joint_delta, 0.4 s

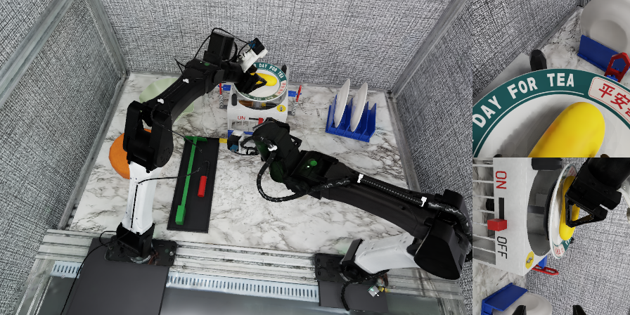R joints 59 80 63 -15 46 -66, 304 -35 274, 92 13 -37, 37 6 93, 31. L joints -21 126 115 -23 31 21, 534 2 234, 47 -74 -49, -85 -52 -3, 61. Camera -161 22 871, 51 3 -86, 9 -100 1

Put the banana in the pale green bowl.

R500500500500500500499 L492526526482495489501
